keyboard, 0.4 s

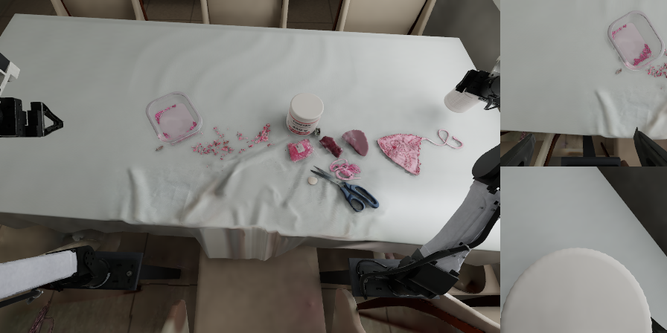R 712 585 537, 32 76 56, 87 0 -50, 86. L -443 413 288, 3 89 46, 100 -3 0, 92. Camera 712, 0 91 42, 100 0 0

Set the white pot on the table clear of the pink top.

R> d1 f5 w1 x14
